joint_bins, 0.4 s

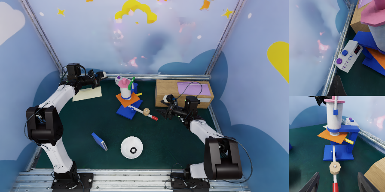R joints 3 81 40 13 -55 -26, 351 -158 202, 49 83 -25, 87 -49 6, 64. L joints 0 109 91 -9 49 63, 518 176 271, 57 -76 -31, -72 -29 -63, 0. Camera -131 -47 880, 63 -2 -77, -1 -100 2

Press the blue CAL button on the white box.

131 160 115 169 121 123 215 115 144 155 101 104 96 1
